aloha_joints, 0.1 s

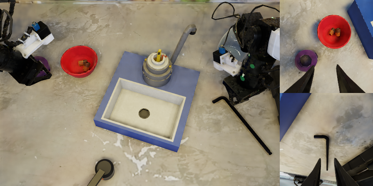R joints 7 109 81 -66 2 -23, 333 -263 59, -7 -4 -100, 50 -87 0, 31. L joints 3 106 76 -40 23 42, 411 266 78, 31 -37 -88, -69 -72 6, 53. Camera 4 0 696, 48 0 -88, 0 -100 0
[0.059, 1.855, 1.319, -0.704, 0.397, 0.731, 0.56, 0.118, 1.900, 1.413, -1.146, 0.028, -0.393, 0.33]

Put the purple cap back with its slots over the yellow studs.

[0.125, 1.863, 1.339, -0.654, 0.477, 0.842, 0.58, 0.118, 1.900, 1.413, -1.146, 0.028, -0.393, 0.34]
